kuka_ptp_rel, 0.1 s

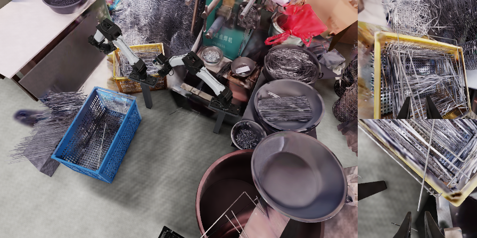R joints 73 160 117 -24 -1 0, 172 250 276, 10 39 -92, 96 -30 -2, 20. L joints 77 130 77 -32 42 37, 199 674 373, 67 -9 -74, 43 -76 49, 22. Camera -847 -319 1762, 42 17 -89, 38 -92 0

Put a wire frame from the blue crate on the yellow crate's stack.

R: PTP_REL {A1 0.04, A2 -2.29, A3 -1.31, A4 -0.68, A5 0.00, A6 0.12}
R: GRIP(20.3)
L: PTP_REL {A1 -0.64, A2 -2.98, A3 0.02, A4 -1.23, A5 -1.91, A6 -0.54}
L: GRIP(22.1)
